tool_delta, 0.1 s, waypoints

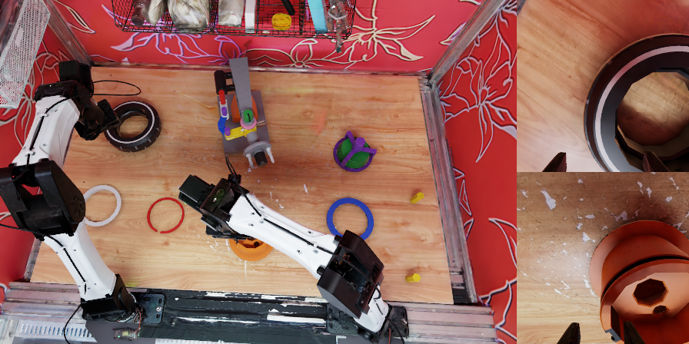R -68 797 171, -1 100 2, 100 2 -7, 32. L -438 799 463, -14 96 24, 84 -1 55, 52. Camera 890, -1 93 38, 100 1 0

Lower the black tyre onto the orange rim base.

R500500500499499500499 L496496504502498500501
